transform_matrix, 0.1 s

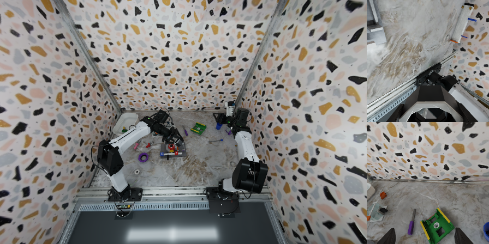R 427 -300 294, 83 45 -34, 33 -88 -36, 65. L 269 -25 218, -16 -74 -66, 14 -68 72, 58. Camera -138 -48 898, 64 -2 -77, -1 -100 1
right matrix: 0.457 0.328 0.827 0.427 -0.182 -0.875 0.448 -0.300 0.871 -0.355 -0.340 0.294; gripper: 0.065
left matrix: 0.979 0.135 -0.155 0.269 -0.023 -0.676 -0.736 -0.025 -0.205 0.724 -0.659 0.218; gripper: 0.058

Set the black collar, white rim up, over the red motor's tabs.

right matrix: 0.553 0.210 0.807 0.443 -0.132 -0.933 0.334 -0.335 0.823 -0.291 -0.488 0.268
left matrix: 0.990 -0.053 -0.127 0.277 -0.127 -0.711 -0.692 -0.022 -0.054 0.702 -0.711 0.210; gripper: 0.017
